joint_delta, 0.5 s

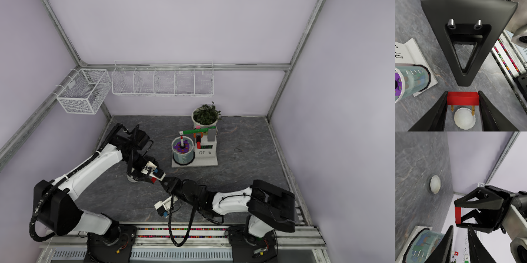R joints 69 87 31 46 9 -95, 181 87 177, 50 85 -16, -3 20 98, 27. L joints -25 83 70 -72 27 94, 204 125 173, -12 -45 -89, -87 48 -12, 49. Camera -132 -64 886, 64 0 -77, 0 -100 0

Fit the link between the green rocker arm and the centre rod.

R501501497503501500499 L500500500504500500457
